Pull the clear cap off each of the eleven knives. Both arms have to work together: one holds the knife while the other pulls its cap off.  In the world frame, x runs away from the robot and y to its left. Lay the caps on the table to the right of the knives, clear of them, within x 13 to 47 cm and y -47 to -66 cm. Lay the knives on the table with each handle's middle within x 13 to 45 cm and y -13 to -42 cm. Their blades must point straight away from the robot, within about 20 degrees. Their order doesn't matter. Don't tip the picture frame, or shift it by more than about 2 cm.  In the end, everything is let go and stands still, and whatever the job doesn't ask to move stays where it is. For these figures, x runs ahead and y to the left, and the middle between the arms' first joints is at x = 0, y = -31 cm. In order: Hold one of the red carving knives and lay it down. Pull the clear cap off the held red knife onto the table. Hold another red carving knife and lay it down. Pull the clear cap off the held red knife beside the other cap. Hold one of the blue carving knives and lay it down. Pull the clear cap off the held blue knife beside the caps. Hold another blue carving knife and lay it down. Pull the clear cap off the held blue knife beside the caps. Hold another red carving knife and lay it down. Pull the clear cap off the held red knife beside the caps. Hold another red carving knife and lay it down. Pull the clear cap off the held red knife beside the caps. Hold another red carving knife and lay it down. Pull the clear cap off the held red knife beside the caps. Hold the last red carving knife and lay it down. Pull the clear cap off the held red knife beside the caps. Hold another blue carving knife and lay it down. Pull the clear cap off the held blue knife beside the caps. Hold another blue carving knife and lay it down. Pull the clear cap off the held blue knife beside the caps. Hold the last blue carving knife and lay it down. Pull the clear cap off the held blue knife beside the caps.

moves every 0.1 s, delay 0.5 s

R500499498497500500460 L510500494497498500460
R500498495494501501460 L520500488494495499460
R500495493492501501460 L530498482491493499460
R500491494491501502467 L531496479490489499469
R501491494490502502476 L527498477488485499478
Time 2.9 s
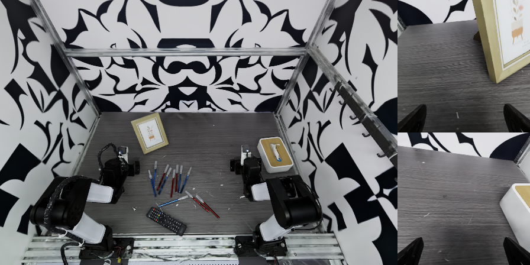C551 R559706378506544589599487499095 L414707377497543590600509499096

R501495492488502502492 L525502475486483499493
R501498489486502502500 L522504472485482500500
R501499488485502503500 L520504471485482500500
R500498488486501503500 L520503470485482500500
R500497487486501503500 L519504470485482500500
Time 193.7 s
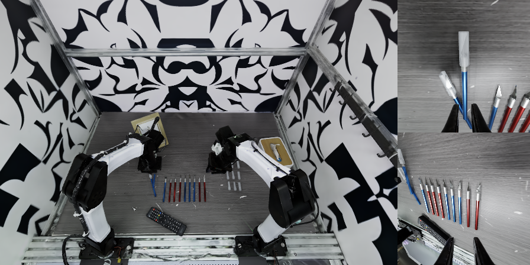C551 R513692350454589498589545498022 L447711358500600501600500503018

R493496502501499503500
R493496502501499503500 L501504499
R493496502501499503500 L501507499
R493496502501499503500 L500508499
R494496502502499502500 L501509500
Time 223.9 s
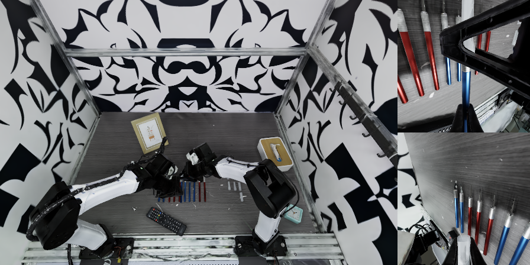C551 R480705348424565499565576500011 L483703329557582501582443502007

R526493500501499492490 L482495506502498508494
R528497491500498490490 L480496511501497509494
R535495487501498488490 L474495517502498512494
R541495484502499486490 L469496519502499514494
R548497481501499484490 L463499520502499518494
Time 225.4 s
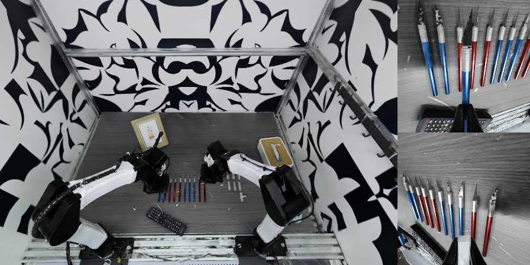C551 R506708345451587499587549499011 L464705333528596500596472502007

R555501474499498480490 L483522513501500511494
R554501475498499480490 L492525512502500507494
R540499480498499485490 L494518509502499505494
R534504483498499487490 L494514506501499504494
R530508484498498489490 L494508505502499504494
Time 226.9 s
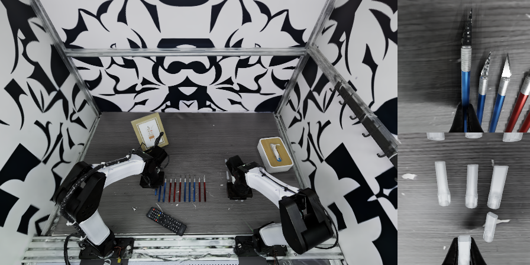C551 R544716329498600499600502501011 L452719343504600501600496500007

R506504496 L491500499499498504494
R506502496 L492500499499498504494
R506501496 L492500499499498504494
R506500495 L491500499499498504494
R506500495 L492500499499498504494
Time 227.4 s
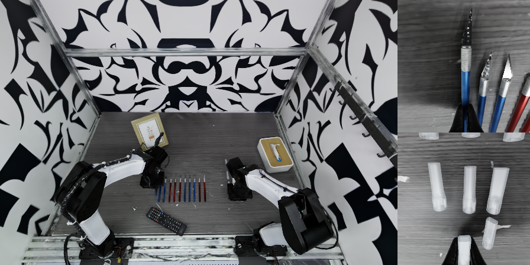C551 R545718329499600501600501501011 L452720343504600500600496500007

R506500494498500498490 L492500499499498504494
R506500494498500498490 L492500499499498504494
R506500494497500498490 L491500499499498504494
R506500494497500498490 L491500499499498504494
R506500494498500498490 L492500499499499504494
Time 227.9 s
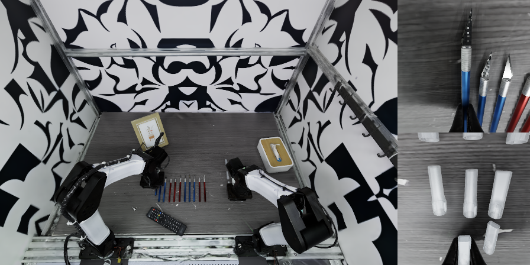C551 R544719330498600501600502501011 L451720343504600501600496500007

R506499495 L492500499499499504494
R506499495 L492500499499498504494
R506499495 L492500499499498504494
R506499495 L492500498499499504494
R506499495 L493500498499499504494
R506499494 L493500498499498504494
R505499494 L493500498499498504494
R503499495 L493500499499498503494
R502498497 L492500498499499503494
R501498498 L493500498499499503494
R501498498 L493500498499499503494
R501498498 L493500498499499503494
R501498498 L493500498499498503494
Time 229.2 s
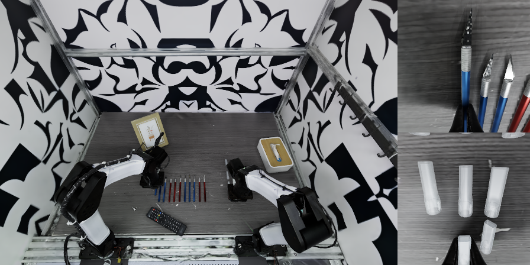C551 R546720329500600500600500501011 L451720344503600501600497500007

R501498498 L493500498499499503494
R501498498 L493500498499499503494
L493500498499499503494
R500499500500500500514 L493500498499498503514
R500500500500500500513 L493500498499498503512
R500500500500500500511 L494500498499499503510
L494500498499499503500
L494500498499499503500
L494500498499499503500
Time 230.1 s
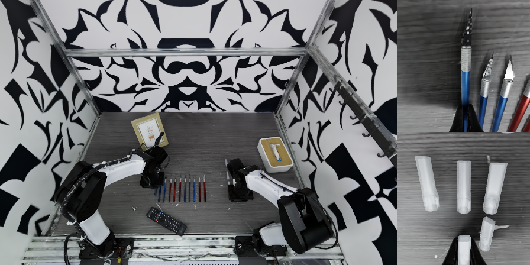C551 R546719328500600500600500501011 L451720344503600501600497500007

R500491500 L494489498499499503500
R500482500 L495477498
R501466506 L488459498
R501453513 L481443498
R505450526 L465439492
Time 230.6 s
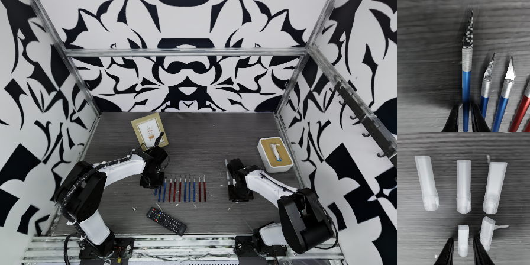C551 R546719328500600500600500501022 L451720344502600501600498500018

R509453533 L452444486
R510465531497499499500 L454461483
R508477523495498499500 L465474484497502502500
R506486514495497499500 L477482488498503502500
R504489511496498500500 L484485491499503501500
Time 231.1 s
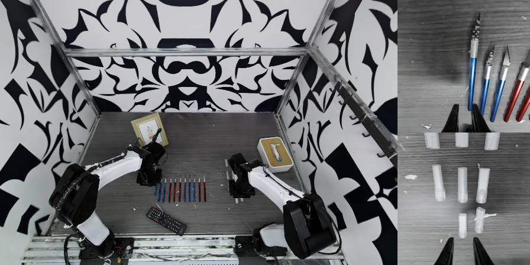C551 R546709331499600501600501501022 L448710343501600500600499501018

R503490511498498500500 L487485495
R501492511 L492486497
R500493510 L495489499
R500494510 L497490500
R501494511 L498490502
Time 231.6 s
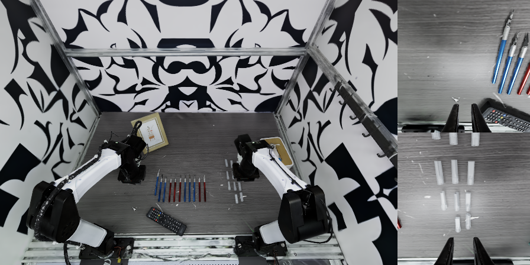C551 R549697343500600501600500500022 L434698339500600499600500503018

R501494511 L498490502
R500494511 L498490502
R499496508 L498490502503500500500
R499498506 L498490502503500500500
R499499504 L498490503503500500500
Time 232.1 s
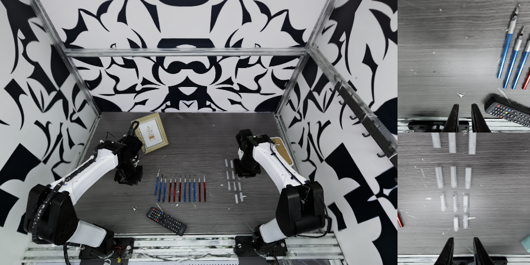C551 R550694346500600500600500501022 L432697338500600497600500501018

R499500505 L498490503503500499500
R499500505 L499490503503500499500
R499500505 L499491502503499499500
R499500505 L499491502503499499500
R499500505 L499491502503499499500
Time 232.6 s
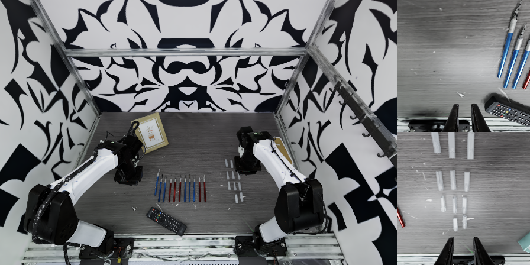C551 R551692347500600500600500501022 L432697338500600497600500501018

R498500505 L499491502503499499500
R498499505 L499491502503499499500
R499499504 L499491502503499499500
R499499503 L499491502
R499499502 L499494502
R499499502 L500498501
R499499502
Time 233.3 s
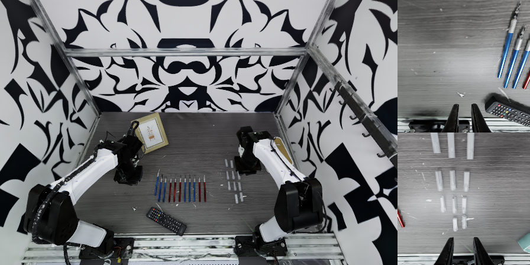C551 R551693348500600499600500501022 L431697338500600497600500501018

R499499502
R499499502
R499500502
hold
hold
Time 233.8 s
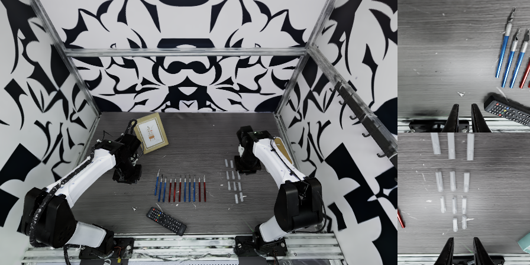C551 R551692348500600499600500501022 L431695338501600500600499501018

hold
hold
hold
hold
hold
hold
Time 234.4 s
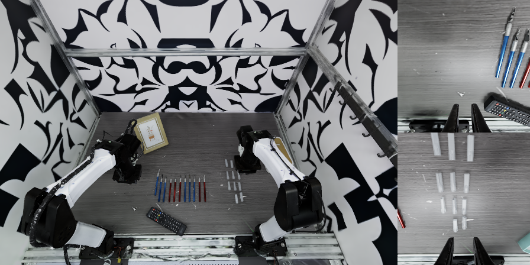C551 R551692349500600500600500501022 L431695338501600500600499501018

hold
hold
hold
hold
hold
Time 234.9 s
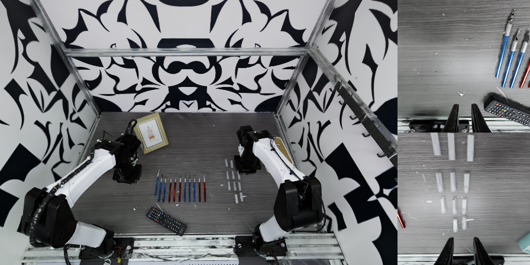C551 R551692349500600499600500501022 L431695338501600500600499501018

hold
hold
hold
hold
hold
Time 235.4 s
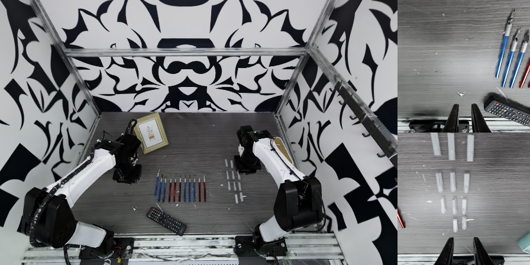C551 R551692349500600499600500501022 L431695339501600500600499501018

done
